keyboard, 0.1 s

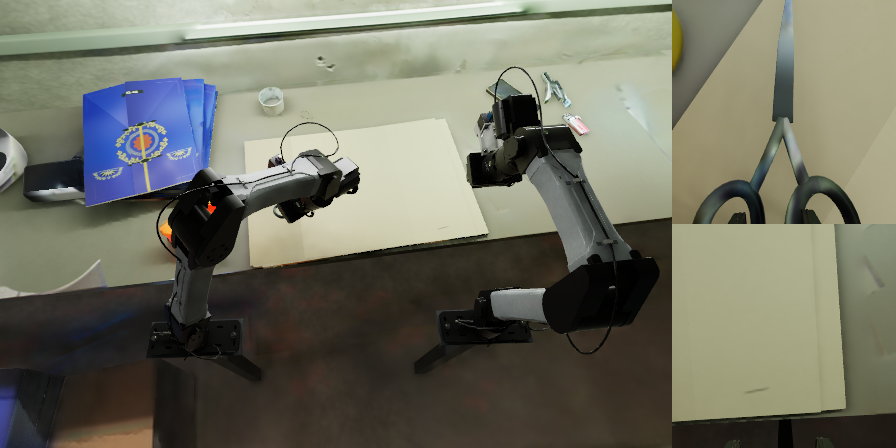R 315 698 484, -4 92 38, 100 0 9, 34. L -117 815 479, -48 81 33, 72 15 67, 25. Camera 902, 0 89 46, 100 0 0

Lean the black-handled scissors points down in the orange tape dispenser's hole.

R> x1 L> a10 r2 s2 q3 l1 x6
